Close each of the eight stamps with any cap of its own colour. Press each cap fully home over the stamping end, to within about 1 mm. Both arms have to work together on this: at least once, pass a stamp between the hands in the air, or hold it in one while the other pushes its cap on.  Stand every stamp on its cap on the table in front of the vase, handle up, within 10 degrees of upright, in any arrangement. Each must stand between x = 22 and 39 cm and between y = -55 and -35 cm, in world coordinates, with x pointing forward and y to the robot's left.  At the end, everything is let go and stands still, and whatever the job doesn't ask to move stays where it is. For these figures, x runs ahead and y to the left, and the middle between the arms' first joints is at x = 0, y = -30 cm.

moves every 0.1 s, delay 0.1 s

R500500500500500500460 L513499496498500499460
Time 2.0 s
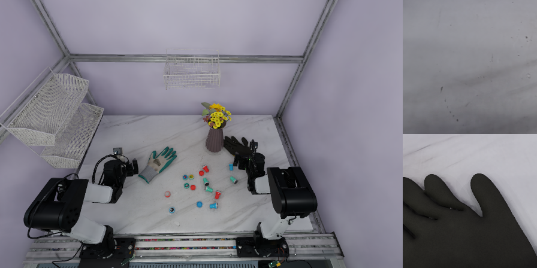C551 R558702386503542591600506494098 L404703374482546587598508516098

R500500500500500500460 L526499492497499499460
R500500500500500500461 L548495486494498497471
R500500500500500500481 L559492481492495496491
R500500500500500500491 L563490478489492495495
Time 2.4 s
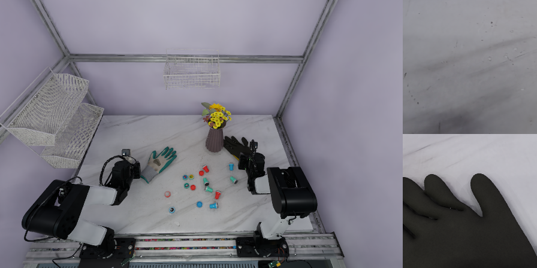C551 R558702386503542591600506494041 L421702370489551586599507508051

L559493475485489496500
L554499471481486497500
L552502468480486498500
L550507465478486500500
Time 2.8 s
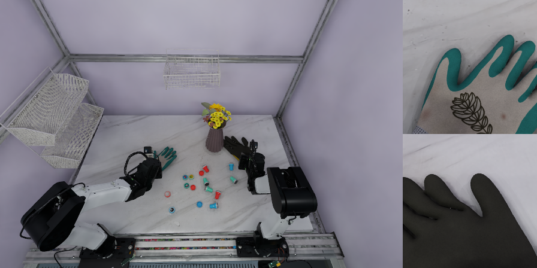C551 R558702386503542591600506494041 L449696365494562579600500508051

L548508464477486501500
L548505465478487501500
L549502465479488501500
L551502464479489501500
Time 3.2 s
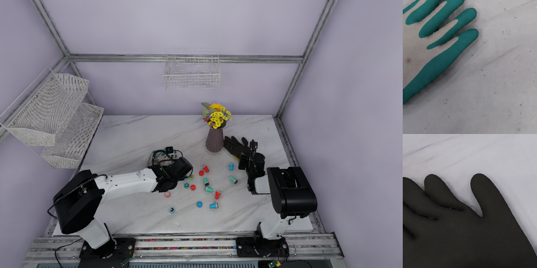C551 R558702386503542591600506494041 L473696357493576565599498514051

L553503464479490501500
L554504465480491501500
L554505465480492502500
L545507469483493503500
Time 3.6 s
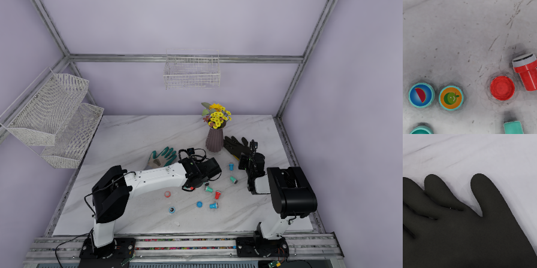C551 R558702386503542591600506494041 L498694350495586551598494519051

L536509472485494504500
L516513479488495506500
L505514485491496507500
L494512490494497508500
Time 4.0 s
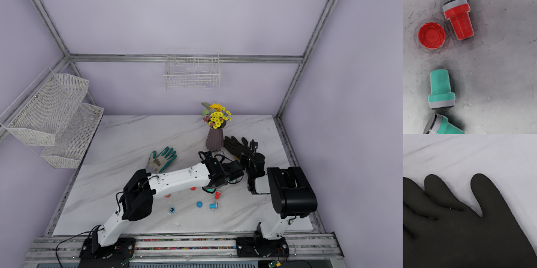C551 R558702386503542591600506494041 L513696344497591542597494521051

L491508493496498507500
L490505495498498506500
L491504496498498505500
L492503497499499504500
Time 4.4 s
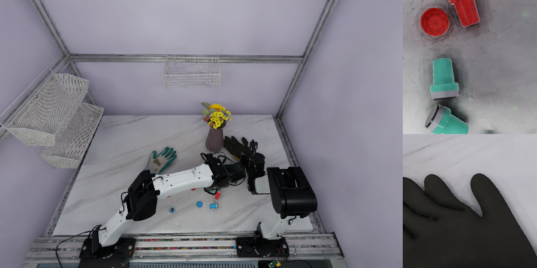C551 R558702386503542591600506494041 L512697343494592540597496523051

L492503498499499504500
L494503498499499504500
L495503499499499503500
L497502500
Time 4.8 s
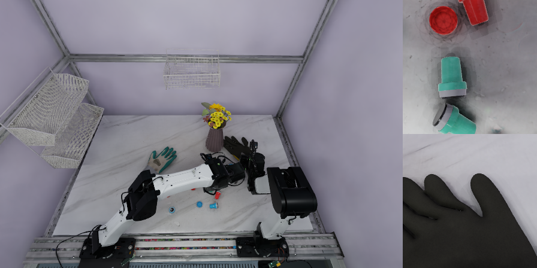C551 R558702386503542591600506494041 L511698343491592539597499524051

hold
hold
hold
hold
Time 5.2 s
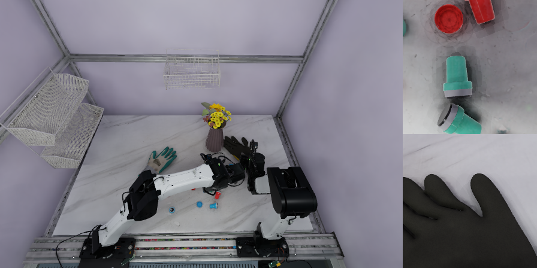C551 R558702386503542591600506494041 L510698342490592538597501524051

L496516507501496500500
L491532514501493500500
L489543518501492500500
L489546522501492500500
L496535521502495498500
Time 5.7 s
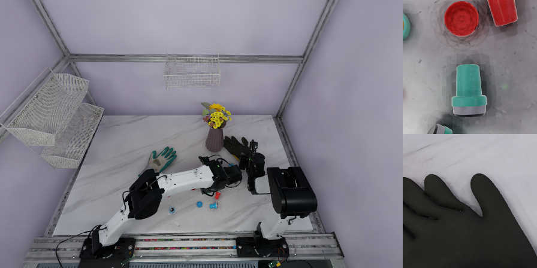C551 R558702386503542591600506494041 L506709345485592536595504530051

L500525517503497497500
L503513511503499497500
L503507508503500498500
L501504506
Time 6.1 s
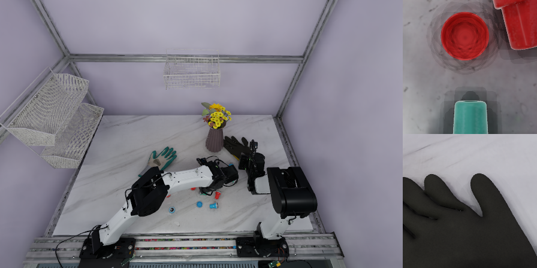C551 R558702386503542591600506494041 L507714348487592537595501532051

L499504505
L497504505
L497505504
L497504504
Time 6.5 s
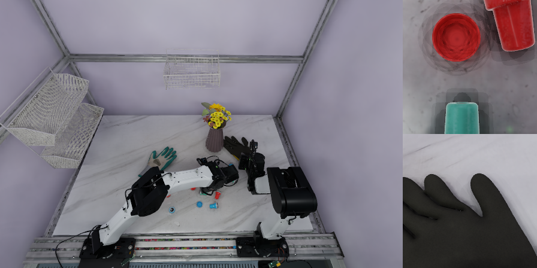C551 R558702386503542591600506494041 L507715348487592538595500532051

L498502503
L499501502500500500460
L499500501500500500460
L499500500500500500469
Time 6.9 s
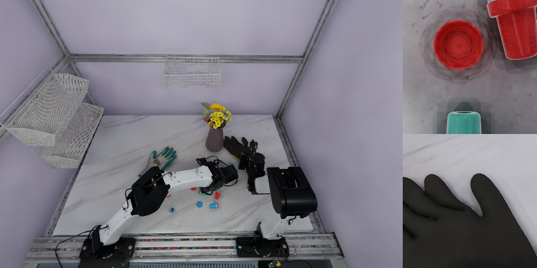C551 R558702386503542591600506494041 L507715349487591538595500533024

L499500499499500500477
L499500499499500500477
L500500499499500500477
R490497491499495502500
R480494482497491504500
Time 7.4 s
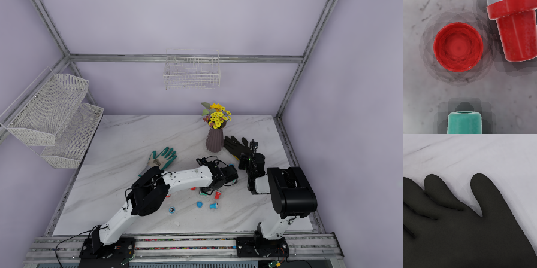C551 R558702385503542591600506494041 L507715349487591539595500533024

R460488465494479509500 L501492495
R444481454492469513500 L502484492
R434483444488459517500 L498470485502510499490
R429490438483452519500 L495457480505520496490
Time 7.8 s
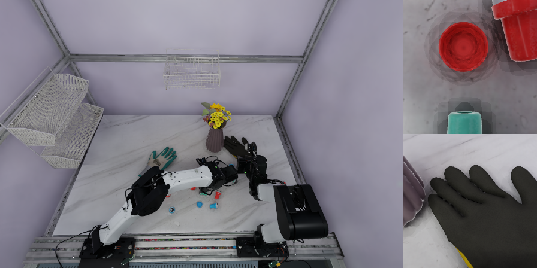C551 R546693375478542588597516517041 L505715349485591538595503532024

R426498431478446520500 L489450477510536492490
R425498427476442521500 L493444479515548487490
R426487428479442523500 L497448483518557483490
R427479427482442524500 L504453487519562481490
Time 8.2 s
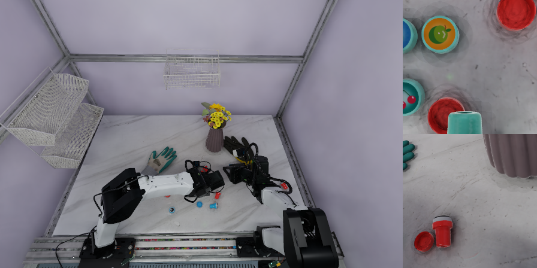C551 R526692357432548555573539556041 L491706339501590544600502494024

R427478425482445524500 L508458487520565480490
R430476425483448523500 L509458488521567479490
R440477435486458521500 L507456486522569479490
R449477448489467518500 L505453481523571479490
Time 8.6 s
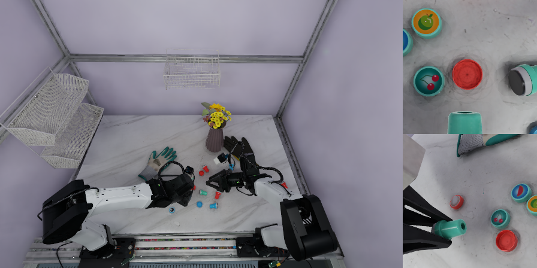C551 R503688336407537503527561574041 L482702333538583540579494439024

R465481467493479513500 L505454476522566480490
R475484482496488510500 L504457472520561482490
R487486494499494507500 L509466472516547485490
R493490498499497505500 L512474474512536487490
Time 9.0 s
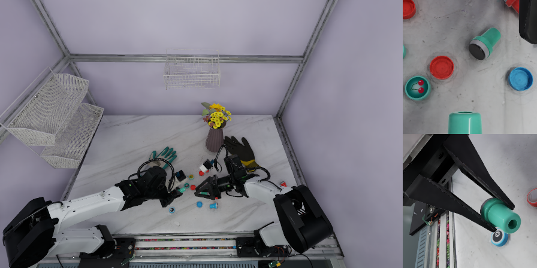C551 R494685327405529486509566574041 L478694329565572524538497407024

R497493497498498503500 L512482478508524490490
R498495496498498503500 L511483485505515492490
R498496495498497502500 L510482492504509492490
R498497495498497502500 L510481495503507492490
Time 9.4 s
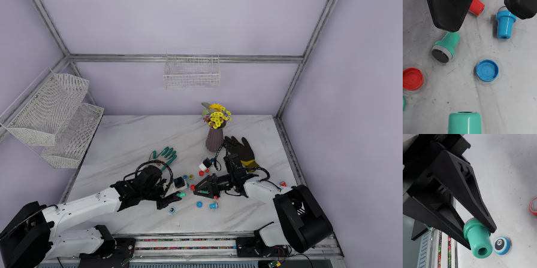C551 R494684328405527486508566575041 L479694325570570516522500402024

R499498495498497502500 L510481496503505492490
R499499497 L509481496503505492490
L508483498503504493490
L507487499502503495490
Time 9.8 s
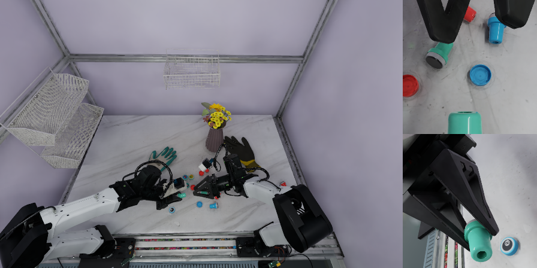C551 R493684327405526483505568573041 L480691323573567514519500402024

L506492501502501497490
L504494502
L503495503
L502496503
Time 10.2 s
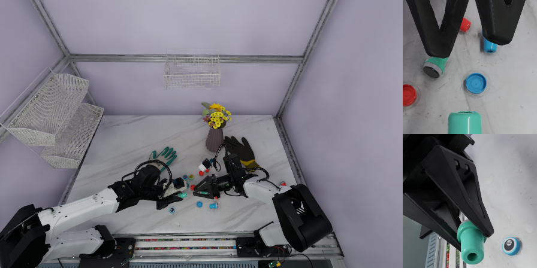C551 R493683326405525483505568573041 L480690323574565513517500402024

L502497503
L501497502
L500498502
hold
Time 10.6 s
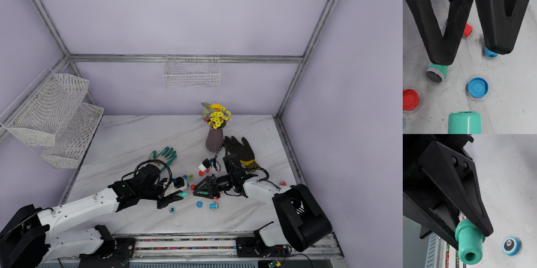C551 R493683327405525483505568573041 L481689324575565514517501402024

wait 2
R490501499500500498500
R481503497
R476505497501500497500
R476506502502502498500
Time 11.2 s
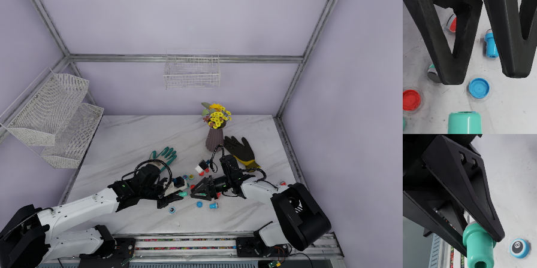C551 R488684323406526478502568573041 L481689324575565515518502402024

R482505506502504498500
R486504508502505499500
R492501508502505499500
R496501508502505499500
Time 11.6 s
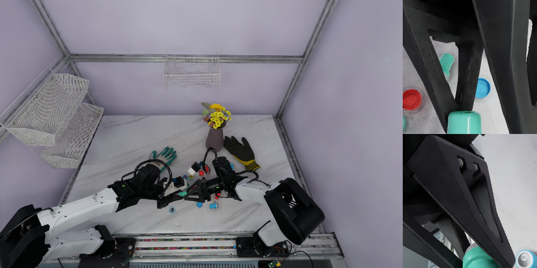C551 R483685323406527479503568573041 L481689324575565515518502402024

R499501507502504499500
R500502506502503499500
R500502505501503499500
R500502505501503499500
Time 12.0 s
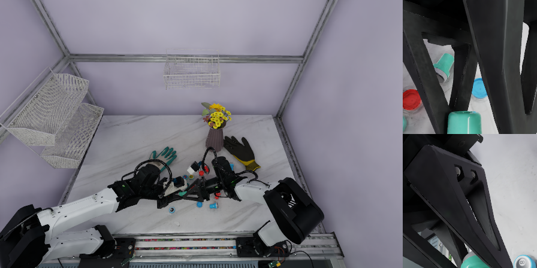C551 R483685324406527480504568573041 L481689324575565515518502402024

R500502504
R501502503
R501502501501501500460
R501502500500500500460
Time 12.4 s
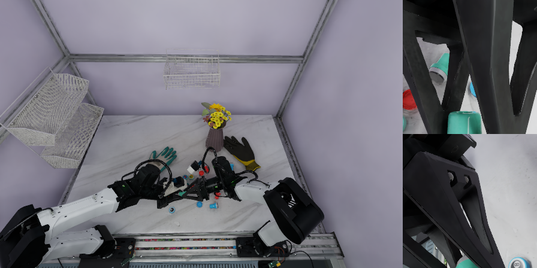C551 R483686325406529483507567574017 L481689324575565514518501402024

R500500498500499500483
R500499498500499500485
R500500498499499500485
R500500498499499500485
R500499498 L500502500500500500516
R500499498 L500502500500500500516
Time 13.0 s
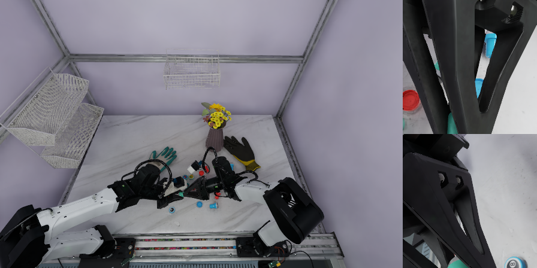C551 R483686325406528483507567574017 L481689324575565514518501402025

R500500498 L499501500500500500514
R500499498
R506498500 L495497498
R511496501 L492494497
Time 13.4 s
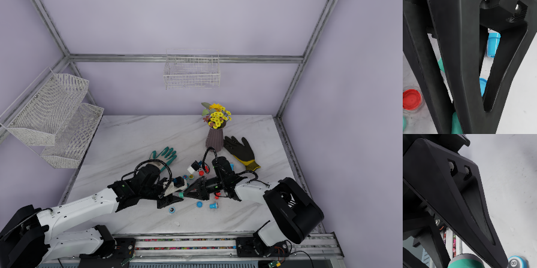C551 R483686325406528482507568573017 L481689324575565515518502402039

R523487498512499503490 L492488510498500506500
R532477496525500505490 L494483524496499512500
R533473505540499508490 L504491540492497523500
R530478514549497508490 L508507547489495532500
